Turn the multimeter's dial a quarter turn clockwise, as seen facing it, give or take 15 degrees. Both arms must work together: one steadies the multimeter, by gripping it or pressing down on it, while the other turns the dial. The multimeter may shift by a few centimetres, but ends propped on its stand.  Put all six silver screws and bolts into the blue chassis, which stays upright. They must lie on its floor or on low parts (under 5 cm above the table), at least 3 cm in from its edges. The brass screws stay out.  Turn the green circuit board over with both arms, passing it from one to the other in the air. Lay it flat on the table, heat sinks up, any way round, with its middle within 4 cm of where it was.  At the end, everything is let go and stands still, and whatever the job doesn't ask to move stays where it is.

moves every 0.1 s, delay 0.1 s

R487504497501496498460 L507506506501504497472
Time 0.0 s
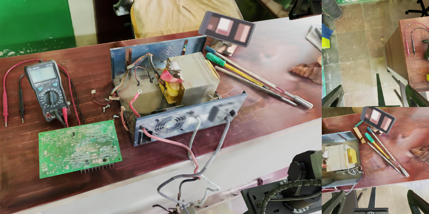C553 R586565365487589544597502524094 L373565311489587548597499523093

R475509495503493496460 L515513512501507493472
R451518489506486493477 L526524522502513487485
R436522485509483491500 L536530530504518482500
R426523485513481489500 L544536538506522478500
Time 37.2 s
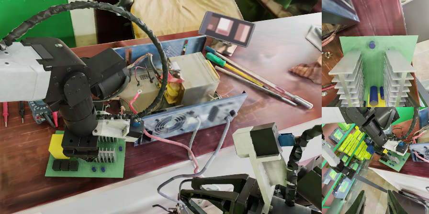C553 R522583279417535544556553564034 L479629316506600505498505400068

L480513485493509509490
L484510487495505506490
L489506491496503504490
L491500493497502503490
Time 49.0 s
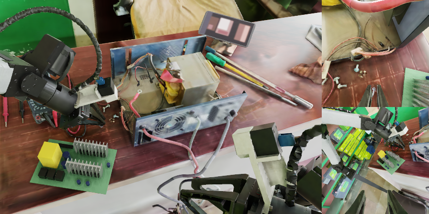C553 R522583279417535544556553564034 L483635337568573506512497401010

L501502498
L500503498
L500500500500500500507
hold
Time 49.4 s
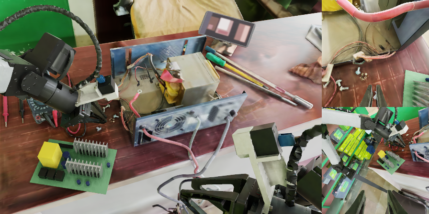C553 R522583279417535544556553564034 L484634337569572505511497401008

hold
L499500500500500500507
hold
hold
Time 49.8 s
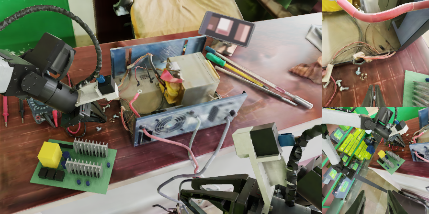C553 R522583279417535544556553564034 L484634337570572506511497401004

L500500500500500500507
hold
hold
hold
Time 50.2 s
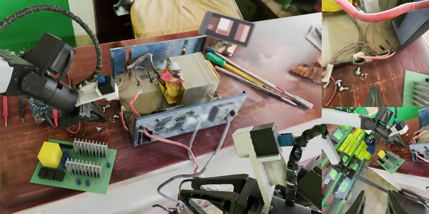C553 R522583279417535544556553564034 L484634337570572506511497401001

hold
L499500500501505503524
L498499499503510507524
L496498499506520513513
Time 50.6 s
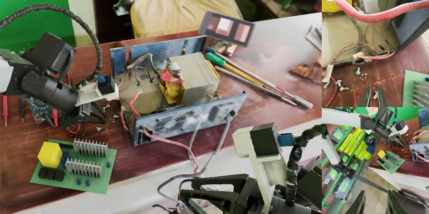C553 R522583279417535544556553564034 L484632337569572505509499400018

L493503496507528520500
L486514492507533526500
L480523484505536531500
L477527478504538534500
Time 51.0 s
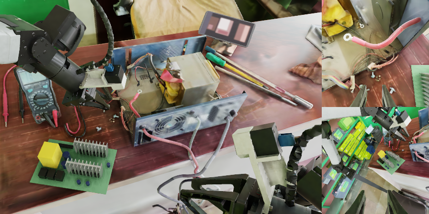C553 R522583279417535544556553564034 L485625343562578501484514402024

L476526477504538535500
L475524477504537534500
L473524478503534533500
L473527479502529531500
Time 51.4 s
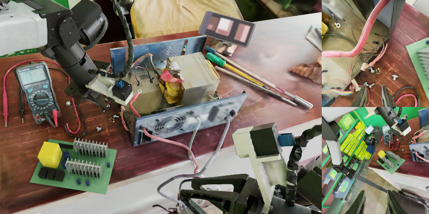C553 R522583279417535544556553564034 L485625342540591495448518417024

L475530481501525528500
L478532483498517522500
L483532486496510516500
L485527489496505512500
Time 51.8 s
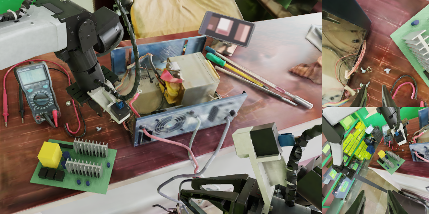C553 R522583279417535544556553564034 L483628339522597493428511432024

L486523491496502510500
L487521491495501509500
L489520491495501508500
L490519492496501508500
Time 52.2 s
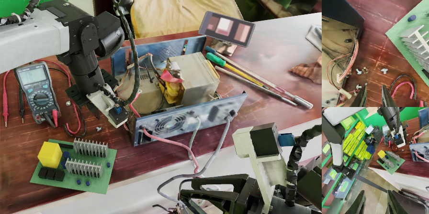C553 R522583279417535544556553564034 L482630338519598493426510433024

L490518492496501508500
L490517491495501507500
L492514492496500506500
L494508494497500504500
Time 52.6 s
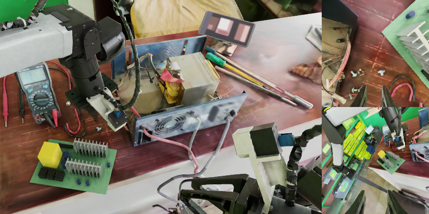C553 R522583279417535544556553564034 L480633337515599491425505434024

L497502497
hold
hold
L501498500
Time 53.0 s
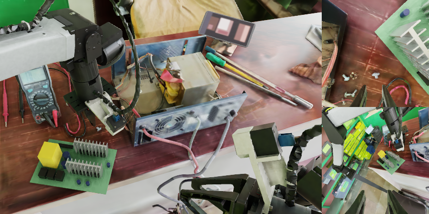C553 R522583279417535544556553564034 L479635336512599489425501434024

L501498501
L501498501
L501498501
L502498501
L502498501
L502499501
L502498501
L502506500501500500500
L503513499501500501500
L503518498502500502500
L502519498502500503500
L501518500502499502500
L501515503
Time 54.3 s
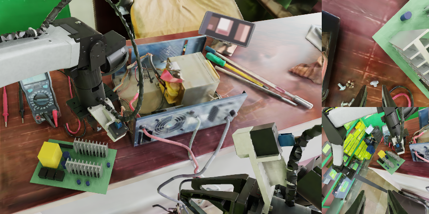C553 R522583279417535544556553564034 L480638334510599489424500435024

L499516503
L499515503
L498513502
L499510502
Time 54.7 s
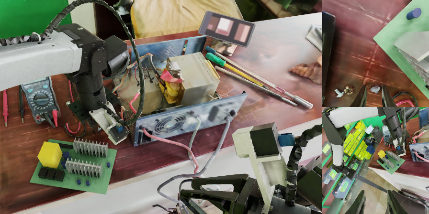C553 R522583279417535544556553564034 L480641335510599490424501435024

L498508502
L498507502
L498507501
L498507501
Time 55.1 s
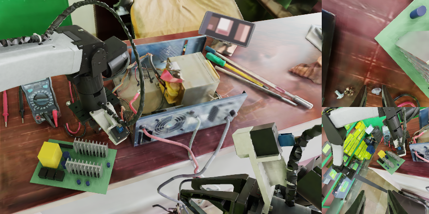C553 R522583279417535544556553564034 L480642335510599490424501435024

L497506500
L498506500500499501495
L498506500500500501495
L498506501500500501494
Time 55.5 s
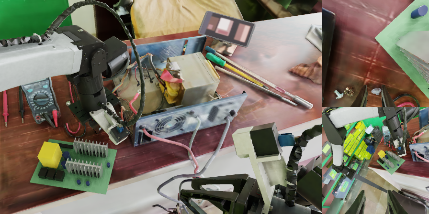C553 R522583279417535544556553564034 L480642335510599490425501434022

L499506501500500500494
L499505502500500500494
L499505501500500500494
L500505501500500500495
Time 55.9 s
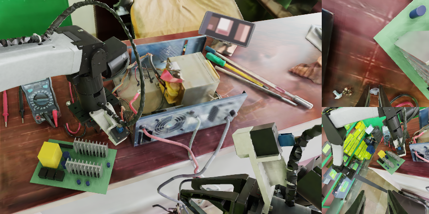C553 R522583279417535544556553564034 L480642335509599490425501434014

L500506501500500500495
L500505501500500500495
L499505501500500500495
L499505501500500500507
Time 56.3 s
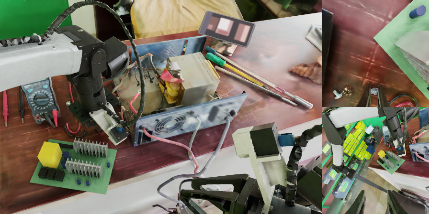C553 R522583279417535544556553564034 L480642335509599490425501434013

L499505501
L500505501
L500505501
L500505501
L499505501
L499505502
L500505502
L500505501
L500505501
L500505501
L500505501
L499505501
L499498502
L499491501
L500482501
L500472501
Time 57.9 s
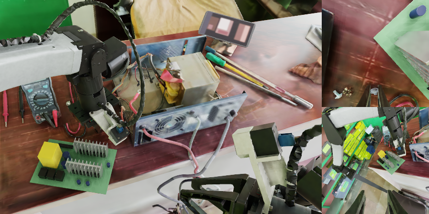C553 R522583279417535544556553564034 L480642335509599490425501434013

L500473501
L498478499
L496486497
L497488497
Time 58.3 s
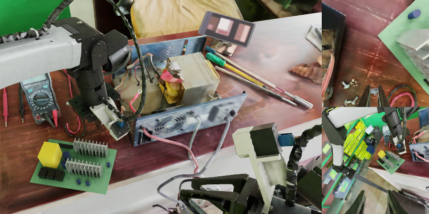C553 R522583279417535544556553564034 L480638336509599491425501434013

L498488498
L499488499
L500489500
L501491501
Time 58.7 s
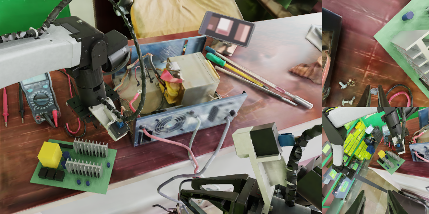C553 R522583279417535544556553564034 L480637335508599490425500434013

L501494500
L500496500
L501496500
L501496501
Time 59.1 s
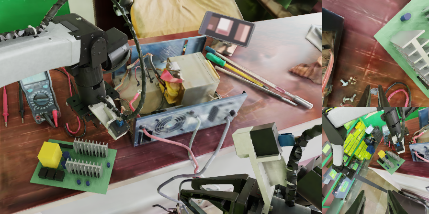C553 R522583279417535544556553564034 L480636335508599490425499434013

L501496500
L501496501
L501497501
L501497501
L501497500
L501497500
L501497500
L501497500
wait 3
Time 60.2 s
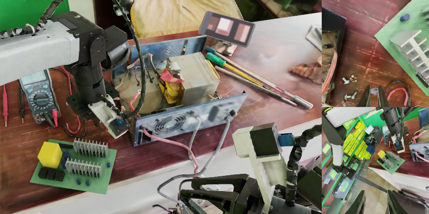C553 R522583279417535544556553564034 L480635335509599490425500434013

L500502500
L500502500
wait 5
L500491499
L501480500
L503473506497491496500
L506473512494483492500
L510489515486469487500
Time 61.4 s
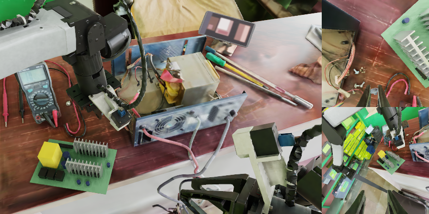C553 R522583279417535544556553564034 L482626337515599494426507433013

L511507519478459483500
L515516520473452480500
L521514522473449476500
L530508527476447473500
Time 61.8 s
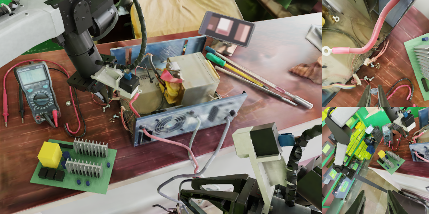C553 R522583279417535544556553564034 L485623344535593490458506409013

L535498532479446471500
L543481540487449469500
L546473543491452469500
L548481541495462474500
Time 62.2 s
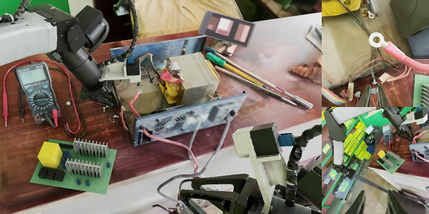C553 R522583279417535544556553564034 L491630348556582492508485401013

L548493536497470479500
L544503530499481485500
L541516519499489491500
L532524513499494495500
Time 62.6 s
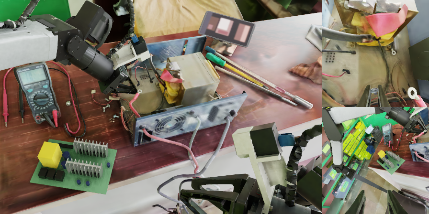C553 R522583279417535544556553564034 L502626357570571508533478408013

L523526511500496498500
L513518511501497499500
L509509512503497498500
L507506512503498498500
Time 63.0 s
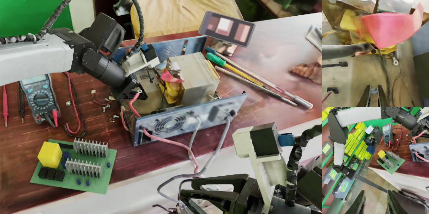C553 R522583279417535544556553564034 L508631357571570507534475410013

L506507511503498499500
L505508509503498500500
L505509509
L504510507
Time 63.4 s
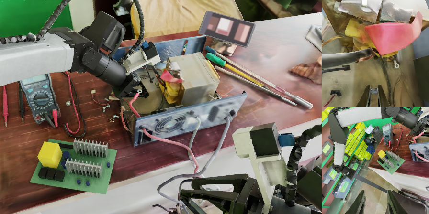C553 R522583279417535544556553564034 L509631358572569509535475409013

L503508505
L502504503
L501499502
L501497501
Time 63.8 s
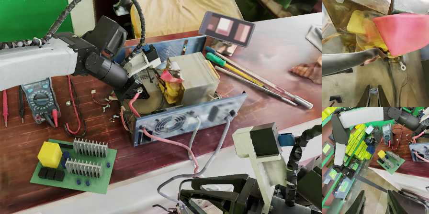C553 R522583279417535544556553564034 L509634359571569510536477410013

L500498501
hold
hold
hold
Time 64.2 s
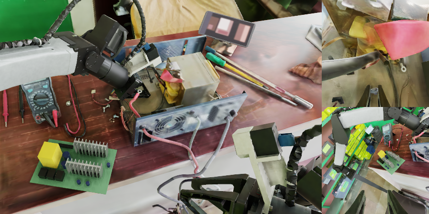C553 R522583279417535544556553564034 L510633360572569511536477409013

hold
hold
L499500499499501500514
L499500499499501500508
hold
